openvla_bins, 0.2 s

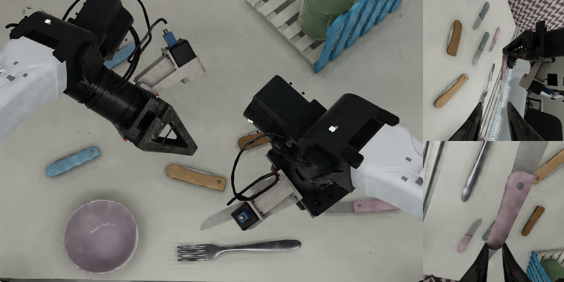R 125 61 767, -1 25 97, -59 -78 20, 20. L -38 4 739, 76 50 41, 33 24 -91, 36. Camera 853, -1 -32 -95

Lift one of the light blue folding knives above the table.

128 135 138 124 134 141 0 117 116 138 140 116 132 97
